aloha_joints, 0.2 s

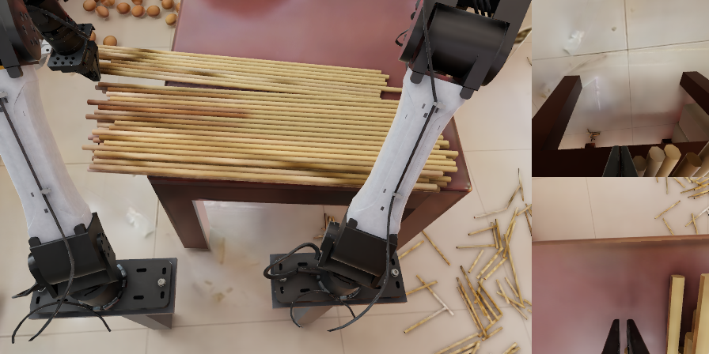R joints -25 127 96 -53 14 70, 385 -402 25, -1 -26 -97, -99 10 -1, 8. L joints 15 133 102 -59 9 -70, 432 266 5, 3 -15 -99, 100 -9 4, 3. Camera -124 -36 608, 46 -6 -89, -5 -100 4
[0.258, 2.322, 1.780, -1.038, 0.156, -1.230, 0.03, -0.431, 2.215, 1.667, -0.923, 0.244, 1.230, 0.08]

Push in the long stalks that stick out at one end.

[0.252, 2.323, 1.779, -0.987, 0.173, -1.236, 0.03, -0.413, 2.207, 1.633, -0.906, 0.254, 1.230, 0.08]
